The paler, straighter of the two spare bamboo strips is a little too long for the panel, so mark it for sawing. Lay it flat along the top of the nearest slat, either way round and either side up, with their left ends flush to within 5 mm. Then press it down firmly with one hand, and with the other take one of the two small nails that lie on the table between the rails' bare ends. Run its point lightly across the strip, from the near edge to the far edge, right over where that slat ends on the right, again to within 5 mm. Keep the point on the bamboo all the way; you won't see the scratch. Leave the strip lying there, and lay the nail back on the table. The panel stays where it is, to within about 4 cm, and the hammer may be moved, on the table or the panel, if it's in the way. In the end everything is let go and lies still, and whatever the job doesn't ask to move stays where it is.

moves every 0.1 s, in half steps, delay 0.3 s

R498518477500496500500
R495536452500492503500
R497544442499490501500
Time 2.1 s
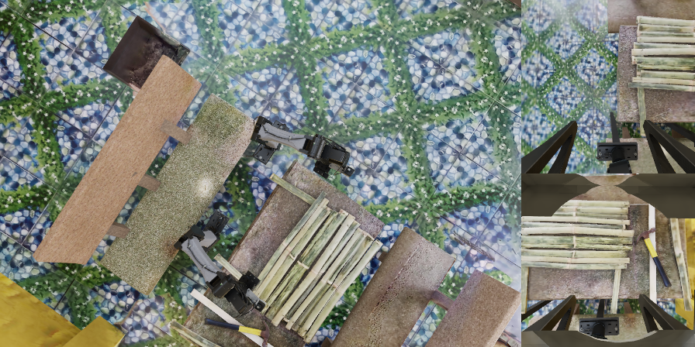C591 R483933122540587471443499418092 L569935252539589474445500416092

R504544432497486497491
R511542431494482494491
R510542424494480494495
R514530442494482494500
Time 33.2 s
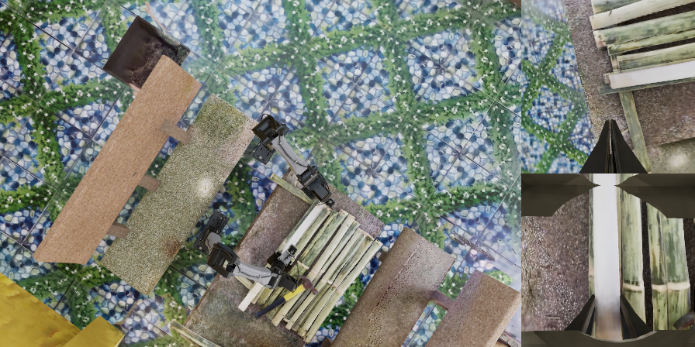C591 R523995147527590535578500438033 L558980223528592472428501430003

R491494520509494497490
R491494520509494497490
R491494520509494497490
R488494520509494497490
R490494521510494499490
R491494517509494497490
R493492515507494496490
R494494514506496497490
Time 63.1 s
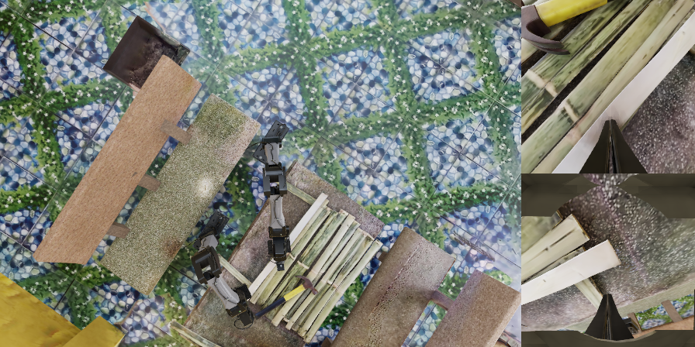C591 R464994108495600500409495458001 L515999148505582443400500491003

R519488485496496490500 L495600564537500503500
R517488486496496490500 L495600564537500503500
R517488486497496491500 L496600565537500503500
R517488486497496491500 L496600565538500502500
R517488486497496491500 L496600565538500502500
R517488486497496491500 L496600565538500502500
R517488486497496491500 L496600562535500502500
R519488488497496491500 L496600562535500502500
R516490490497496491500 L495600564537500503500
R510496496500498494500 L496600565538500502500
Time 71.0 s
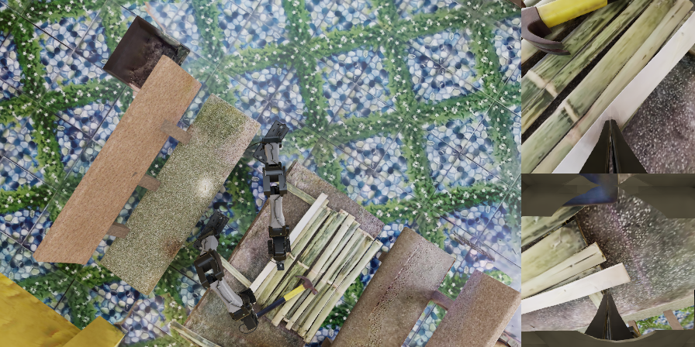C591 R471993103501600499411500454001 L515999148505582442400500491003

R500524503507500504500 L495608569541500502500
R499522501507500504500 L495608569541500502500
R499524501508500506500 L495608569541500502500
R499524504508500506500 L495608569541500502500
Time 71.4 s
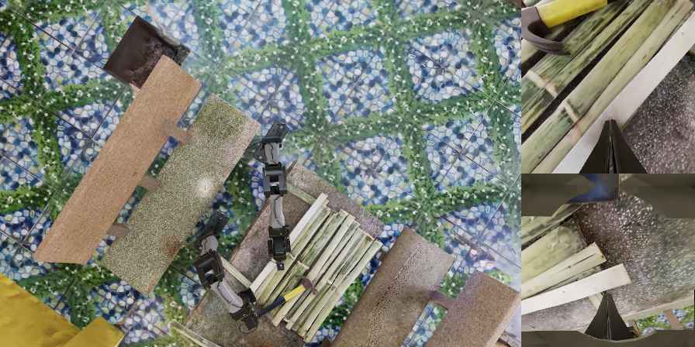C591 R471994103500600500411500454001 L515999148505582442400500491003

R500500500500500500500 L495608569541500502500
R500500500 L495608569541500502500
L495608569541500502500
L495608569541500502500
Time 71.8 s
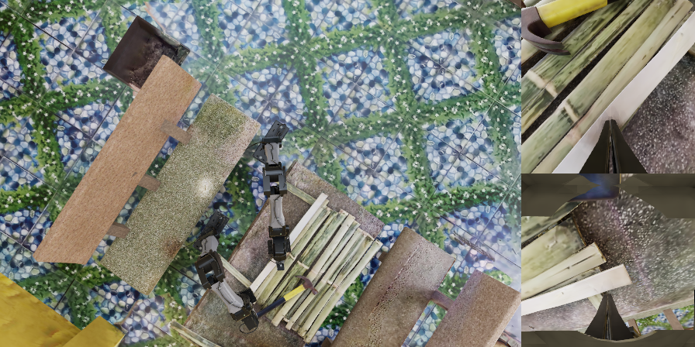C591 R471995103500600500411500454001 L515999148505582442400500491003

R503504497 L495608569541500502500
R507508493 L495608569541500502500
R510508490 L495608569541500502500
R514506489500498500500 L495608569541500502500
R517506486 L495610569541500502500
R519506485 L495608569541500502500
R522506482 L495608569541500502500
R523508481500496500500 L495610569541500502500
R523508481 L495608569541500502500
R522508482 L495608569540500503500
R520508481 L495608569540500503500
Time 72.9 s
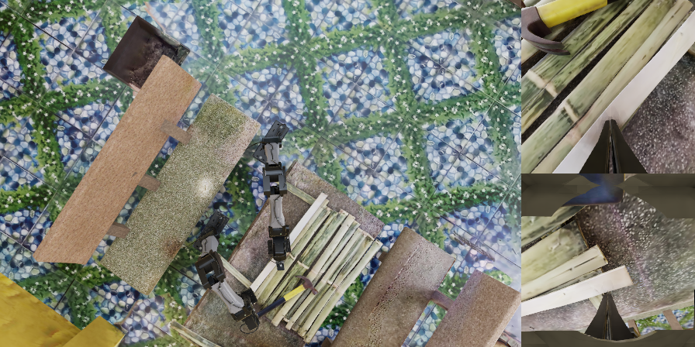C591 R472995102500600500411500453001 L515999148505582442400500491003

R520508481 L495608569541500502500
R520510481500498500500 L495608569541500502500
R522508482 L496608571541500502500
R520508483 L495608569541500502500
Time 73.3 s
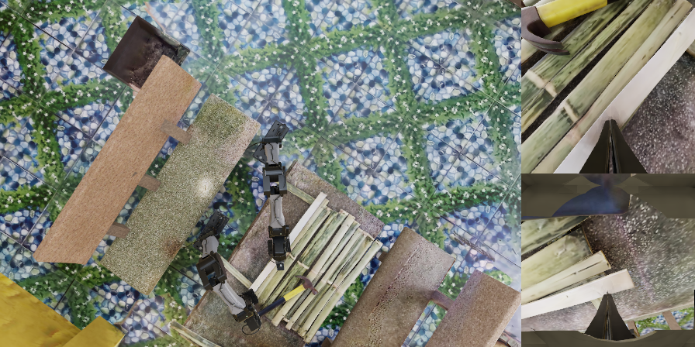C591 R474995101500600500412500453001 L515999148505582442400500491003

R522508482499498499500 L495608569541500502500
R522508482 L496608571541500502500
R523508481 L496608571541500502500
R522508482 L495608569541500502500
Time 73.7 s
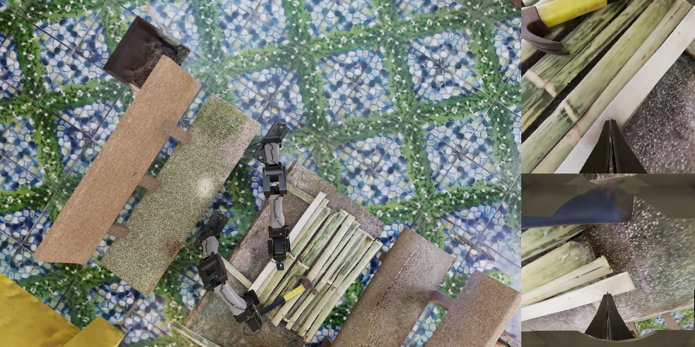C591 R475995100500600499412500452001 L515999148505582442400500491003

R517508483 L496608571541500502500
R514512486 L497608569541500502500
R514512486 L496608571541500502500
R500500500 L496608571541500502500
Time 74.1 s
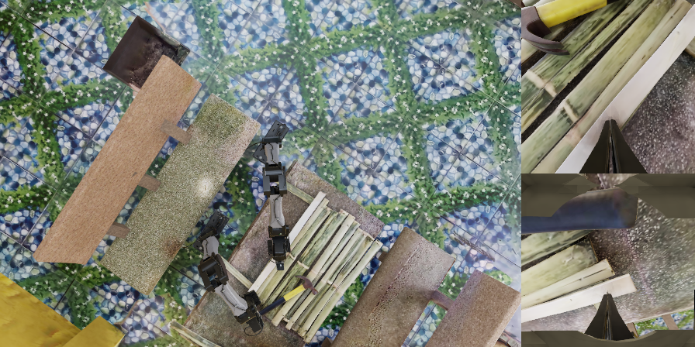C591 R476995099500600499413500451001 L515999148505582442400500491003

L497608569540500503500
L497608569540500503500
L497608569541500502500
L497608569541500502500
L497608569541500502500
L496608571541500502500
L497608569541500502500
L497608569541500502500
L497608569541500502500
L497608569541500502500
L496608571541500505500
R503500497 L496608571541500505500
R504500493 L497608569541500502500
R507500490 L497608569541500502500
R509500486 L497608569541500502500
R513500485 L497608569541500502500
R514500483499498499500 L497608569541500502500
R517504480 L497608569541500502500
R517510480 L497608569541500502500
R519510479 L497608569541500502500
R519508479497498500500 L497608569541500502500
R517506480 L497608569541500502500
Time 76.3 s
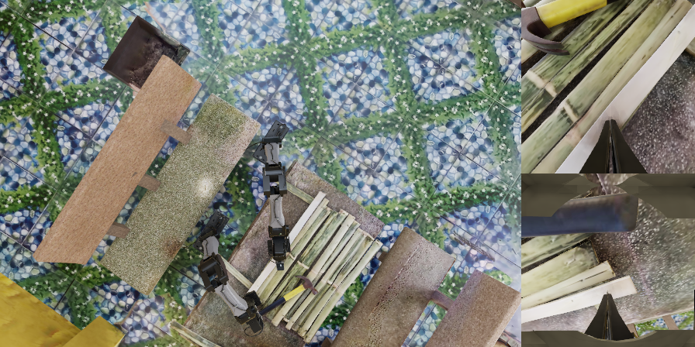C591 R477995099501600499413501451001 L515999148505581442400500491003

R516504482 L497608569541500502500
R516504482 L497608569542500504500
R516504482 L497608569542500504500
R500500500500500500500 L497608569541500502500
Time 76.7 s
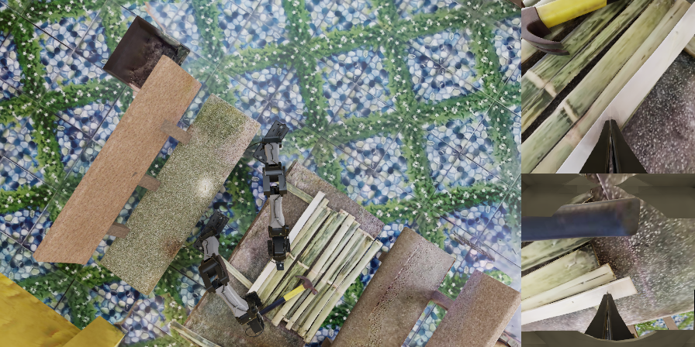C591 R477995098501600499413501451001 L515999148505581442400500491003

L497608569541500502500
L497608569541500502500
L497608569541500502500
L497608569541500502500
L497608569541500502500
L497608569542500504500
L497608569542500504500
L497608569541500502500
L497608569541500502500
L497608569541500502500
L497608569541500502500
R500472500496500499500 L497608569541500502500
R500442500493500496500 L497608569541500502500
R477434517494502500500 L497608569541500502500
R457426533493504504500 L497608569542500504500
R448434542496506507500 L497608569542500504500
R431462558503506514500 L498594561537500503500
R414488566510508521500 L499580551530500502500
R401502573512512527500 L499566542525500503500
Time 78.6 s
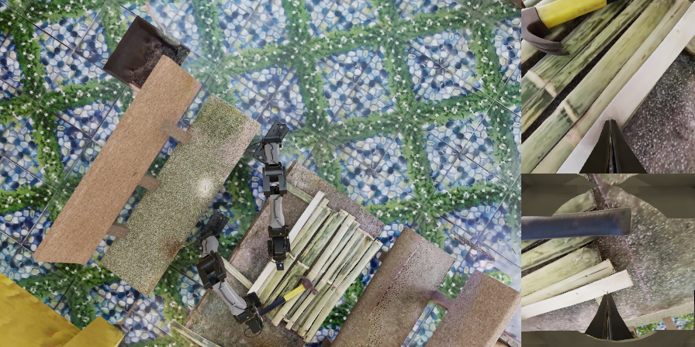C591 R477989099504600494413501451001 L515999148505581442400500491003

R419496554508510523500 L499566542527500502500
R433496540505510517500 L498544530518500502500
R443502530504510516500 L498518513508500500500
R444506529505510514500 L499504504503500500500
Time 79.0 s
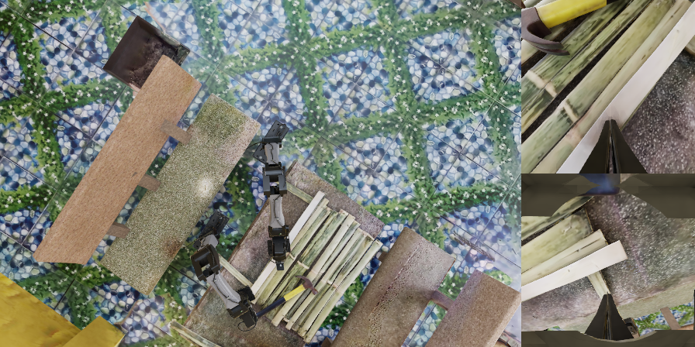C591 R469987107499600497412498453001 L515999148505581442400500491003

R473508507501506507500 L500476506
R500504483499504499500 L501446507
R516506468496504496500 L512434530508494503500
R526510461497502491500 L525422551510486504500
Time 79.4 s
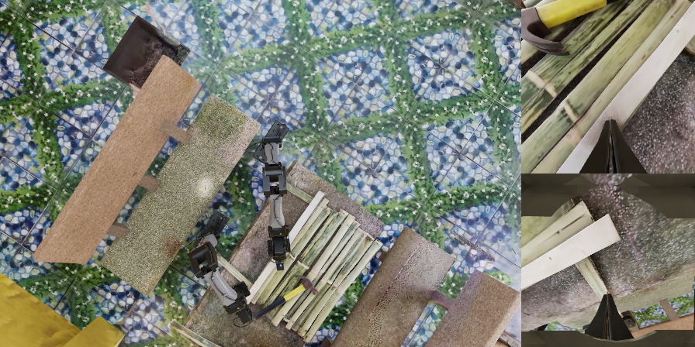C591 R463989112496600500411496455001 L515999148505581442400500491003

R530510457497502491500 L534416561507482504500
R523500466496502493500 L540428573507476504500
R515494475494502494500 L551456587511472506500
R506490483 L559484601517468506500
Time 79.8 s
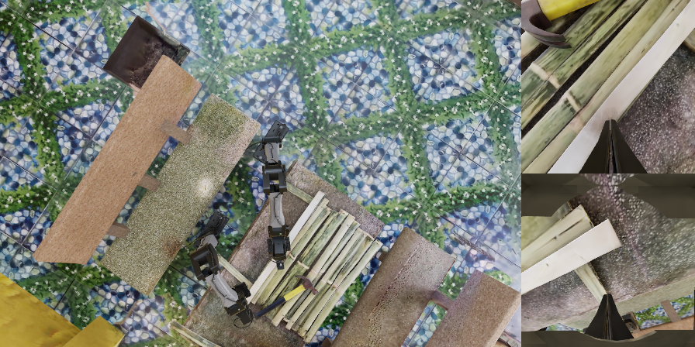C591 R465992110497600501411498455001 L515995152505584447401499489003

R503490486 L550494580515474504500
R502490487 L548490579513474504500
R500490489 L548482581511472503500
R500490489 L554482596513470504500
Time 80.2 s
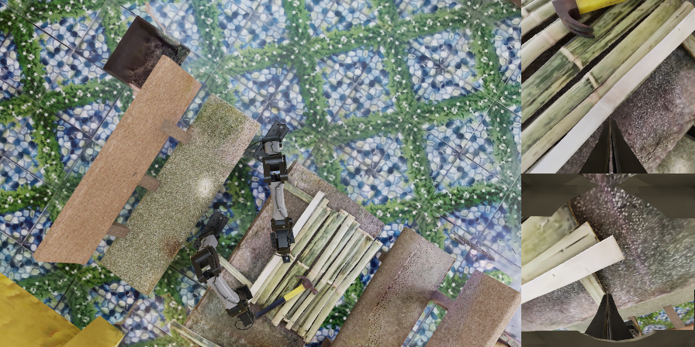C591 R467993107499600500410499456001 L520989162508586450402497479003

R502492490 L547478574510474502500
R500494492 L548480576510474502500
R500494492 L547486583513474502500
R500494492 L552490600515470504500
